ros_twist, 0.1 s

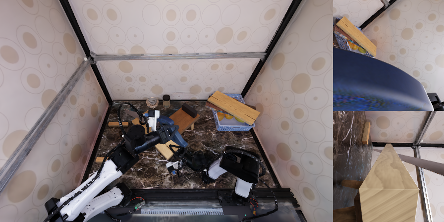R 236 48 139, 64 77 1, -1 0 100, 19. L 217 39 374, 51 -86 -7, -49 -35 80, 28. Camera -121 74 891, 65 0 -76, -1 -100 -1

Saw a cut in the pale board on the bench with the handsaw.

right_twist: {linear: {x: 0.006, y: 0.000, z: -0.002}, angular: {x: 0.00, y: 0.00, z: 0.00}}
right_gripper: {position: 0.000}
left_twist: {linear: {x: -0.008, y: -0.001, z: -0.003}, angular: {x: 0.00, y: 0.00, z: 0.00}}
left_gripper: {position: 0.000}
